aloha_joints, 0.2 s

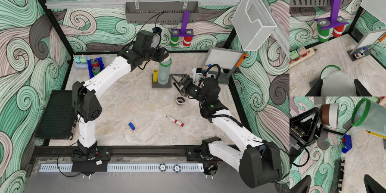R joints 15 58 30 19 -32 67, 304 -132 251, 67 73 -13, 14 -30 -94, 83. L joints -39 114 112 -26 5 -12, 448 -77 306, 63 -62 -46, -60 -77 23, 49. Camera -157 2 876, 51 2 -86, 0 -100 -2
[-0.685, 1.983, 1.957, -0.446, 0.084, -0.211, 0.51, 0.254, 1.013, 0.527, 0.329, -0.555, 1.175, 0.87]

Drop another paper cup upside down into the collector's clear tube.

[-0.708, 2.176, 2.280, -0.671, 0.008, -0.036, 0.47, 0.254, 1.013, 0.527, 0.329, -0.555, 1.175, 0.87]
